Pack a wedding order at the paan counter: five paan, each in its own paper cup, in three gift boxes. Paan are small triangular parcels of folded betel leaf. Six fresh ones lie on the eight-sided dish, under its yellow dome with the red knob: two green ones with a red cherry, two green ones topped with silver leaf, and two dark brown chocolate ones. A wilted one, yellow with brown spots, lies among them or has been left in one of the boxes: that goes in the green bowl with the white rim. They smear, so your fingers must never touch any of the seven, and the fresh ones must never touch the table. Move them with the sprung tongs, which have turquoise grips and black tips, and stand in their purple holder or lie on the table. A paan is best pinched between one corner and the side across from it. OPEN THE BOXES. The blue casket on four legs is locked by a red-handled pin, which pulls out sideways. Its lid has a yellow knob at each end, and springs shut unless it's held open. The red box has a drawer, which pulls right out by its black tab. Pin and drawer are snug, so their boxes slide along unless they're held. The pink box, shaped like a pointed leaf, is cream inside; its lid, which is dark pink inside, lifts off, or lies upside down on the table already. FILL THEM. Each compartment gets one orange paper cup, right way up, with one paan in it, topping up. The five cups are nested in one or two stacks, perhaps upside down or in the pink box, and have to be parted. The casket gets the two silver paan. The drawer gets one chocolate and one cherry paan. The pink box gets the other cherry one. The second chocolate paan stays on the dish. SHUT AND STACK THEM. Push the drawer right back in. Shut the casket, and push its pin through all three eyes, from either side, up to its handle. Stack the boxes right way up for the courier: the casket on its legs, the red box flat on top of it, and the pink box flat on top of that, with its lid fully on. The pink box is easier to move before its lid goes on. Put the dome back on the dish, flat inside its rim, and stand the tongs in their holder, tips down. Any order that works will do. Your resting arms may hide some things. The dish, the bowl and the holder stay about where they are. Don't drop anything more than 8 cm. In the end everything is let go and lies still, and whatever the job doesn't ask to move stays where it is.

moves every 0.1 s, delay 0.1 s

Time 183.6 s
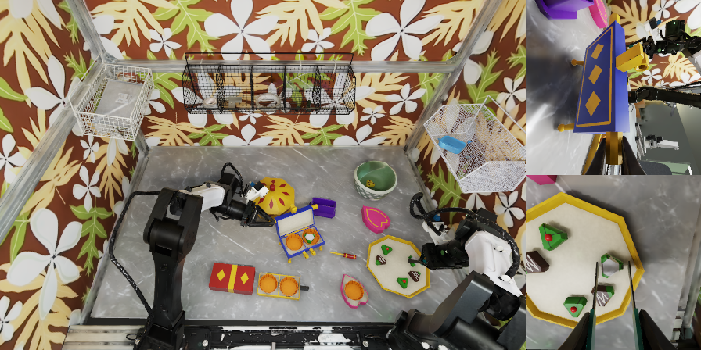C551 R620705326501598518600498503041 L507699356594521474514405472014

R500504501
R500504500
R499504499499500501495
R499503499499500501495
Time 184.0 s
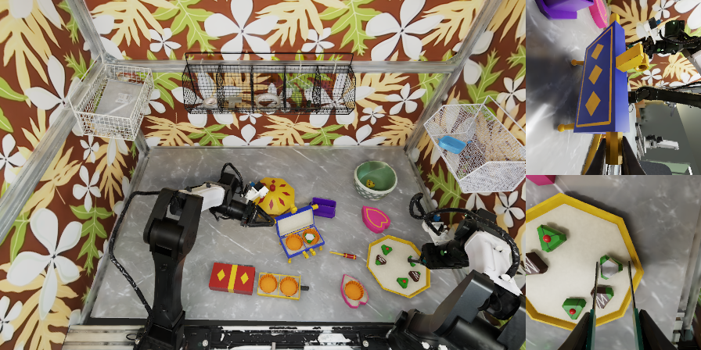C551 R620705326501598519600498503040 L507699356594521474514405472014

R499503499499500501492
R499502499499500500492
R499501499499500500492
R500501499499500500495
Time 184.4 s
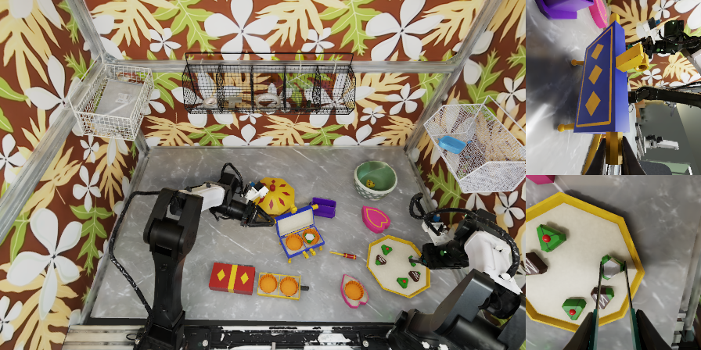C551 R620706326501598518600499503035 L507699356594521474514405472014

R500501499499500500495
R500501499499500500506
R500495500500500500500
R500489501501500499500
R500486500
R499484498500500500500
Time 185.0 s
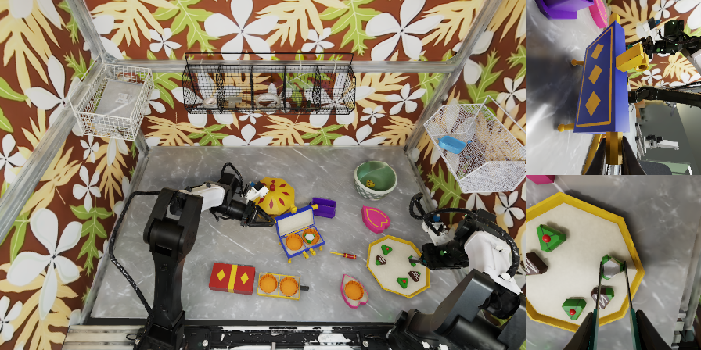C551 R620706326500598518600499503035 L507699356594521474514405472014

R499480498
R500477499500500500500
R500472499
R499468498500499500500
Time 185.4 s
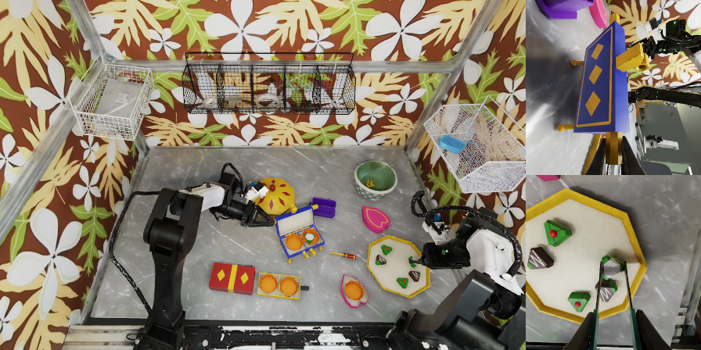C551 R619703325499599516600501503035 L507699356594521474514405472014

R484467494500493500500
R468468490500487500500
R449469488500479500500
R439470489501475499500
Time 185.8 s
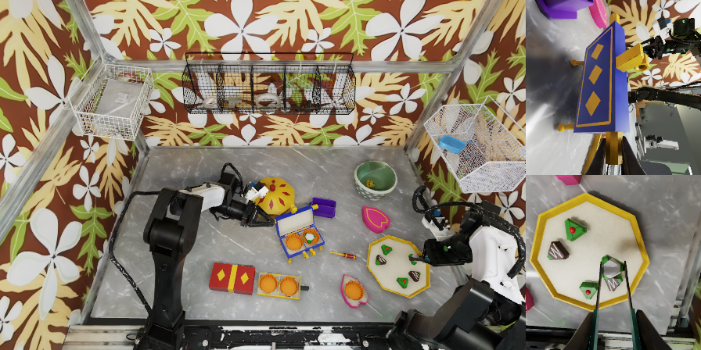C551 R614696324497599515599501511035 L507699356594521474514405472014

R435473494501473499500
R434476497502474499500
R435479502502476499500
R436481506503478499500
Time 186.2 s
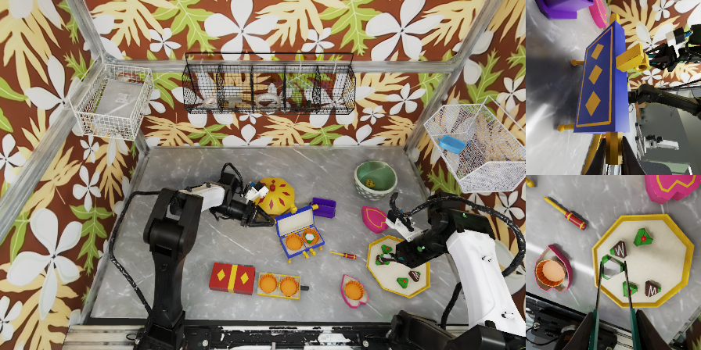C551 R591690323492599514589501546035 L507699356594521474514405472014

R437482512503479499500
R437483517503479499500
R437486522504479499500
R436487526505479500500
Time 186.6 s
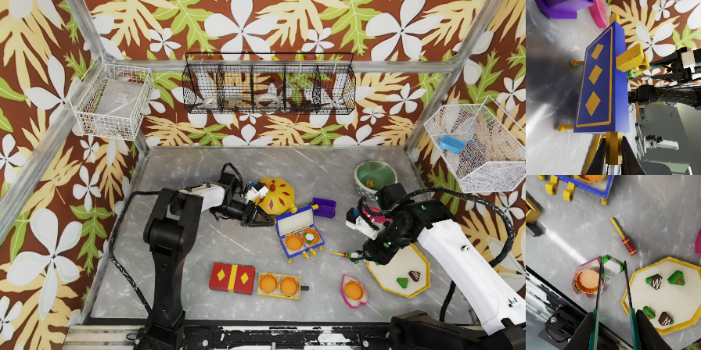C551 R568687325488599509569502572035 L507699356594521474514405472014

R436488531506479501500
R436489534506478502500
R436494536506478502500
R436497536506478502500
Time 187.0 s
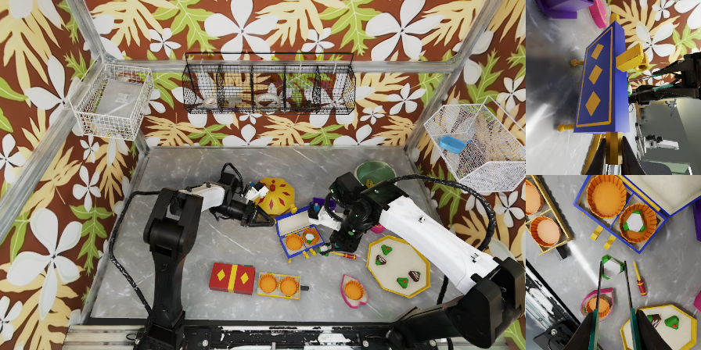C551 R547687333487599505548502587035 L507699356594521474514405472014

R449498530505482502500
R461498524504487502500
R480494514504492502500
R489490508504495503500
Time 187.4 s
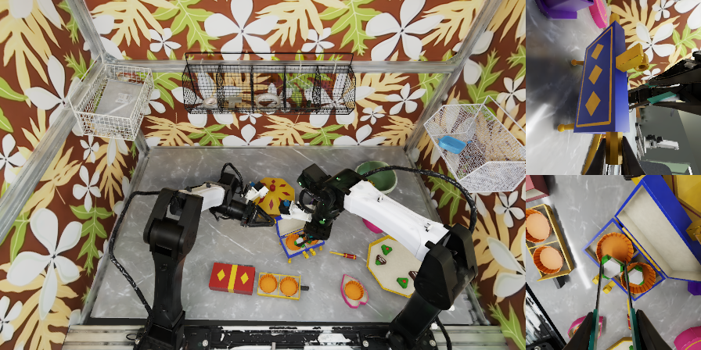C551 R532690342486599503533502595035 L507699356594521474514405472014

R494489504504497503500
R494489503503498503500
R494489503503499503500
R494489503503499503500
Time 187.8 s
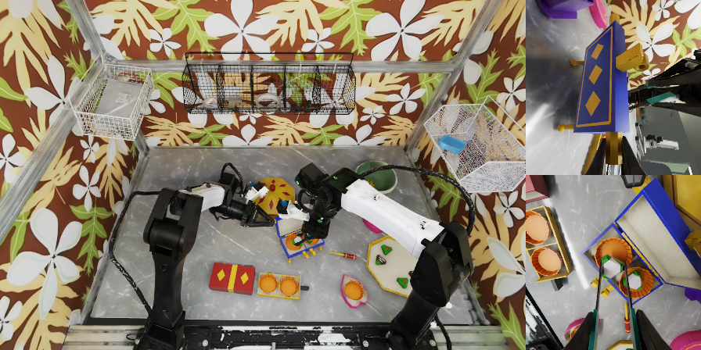C551 R531690342486599503530501595035 L507699356594521474514405472014

R495490503503499502500
R496492502502499502500
R498495501
R500497500
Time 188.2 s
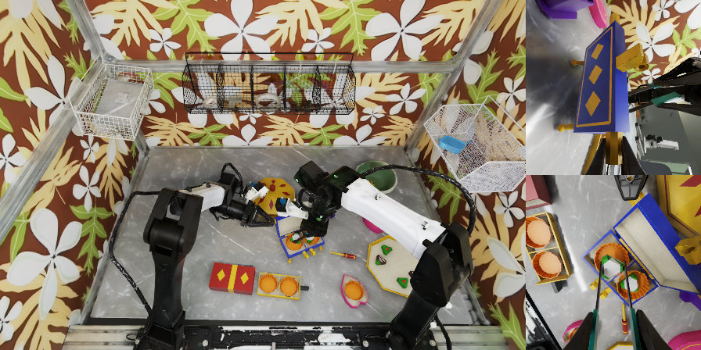C551 R530689343484599505529500596035 L507699356594521474514405472014

R501498499
R501498499
R501498499
hold
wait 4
